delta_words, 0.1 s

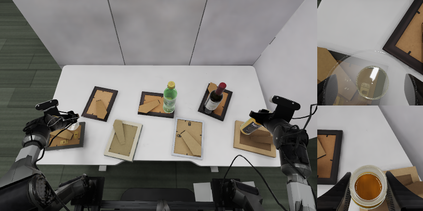R 414 613 260, 27 73 63, 92 0 -39, 35. L -420 715 279, -17 89 42, 92 -1 38, 75. Camera 848, -1 90 44, 100 1 0

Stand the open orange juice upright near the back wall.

R right 2 up 12 away 4 tipaway 2 tipright 1 close 3 L left 2 up 4 away 1 tipaway 1 ccw 1 close 3
